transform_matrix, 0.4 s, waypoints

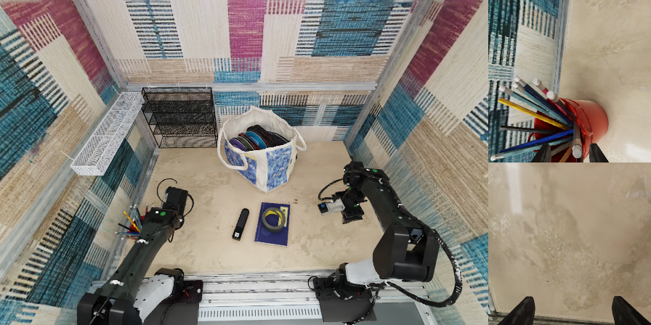R 237 -338 123, -1 -1 -100, 99 13 -1, 67. L 225 380 149, 40 61 -68, 12 -77 -63, 33. Camera -134 53 879, 65 -1 -76, -2 -100 0
right matrix: -0.127 0.992 -0.005 0.237 0.992 0.127 -0.009 -0.338 -0.008 -0.006 -1.000 0.123; gripper: 0.067
left matrix: 0.908 0.119 0.403 0.225 -0.172 -0.770 0.614 0.380 0.383 -0.627 -0.679 0.149; gripper: 0.033

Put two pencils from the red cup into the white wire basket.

right matrix: -0.125 0.992 -0.004 0.237 0.992 0.125 -0.009 -0.338 -0.009 -0.006 -1.000 0.123; gripper: 0.068
left matrix: 0.904 0.104 0.415 0.234 -0.180 -0.789 0.588 0.387 0.389 -0.606 -0.694 0.133; gripper: 0.032
